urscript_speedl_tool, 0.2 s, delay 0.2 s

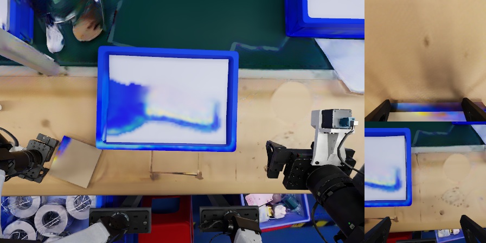R 245 409 -28, 2 88 48, 100 -1 -3, 95. L -419 704 -78, 0 100 -1, 36 1 93, 95. Camera 723, 4 100 6, 100 -4 0

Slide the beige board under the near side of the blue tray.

speedl(in_tool([0.000, 0.000, 0.000, 0.00, 0.00, 0.00]), a=5) # right
rq_move(0) # right
speedl(in_tool([-0.111, -0.020, -0.002, 0.00, 0.02, -0.28]), a=5) # left
rq_move(0) # left
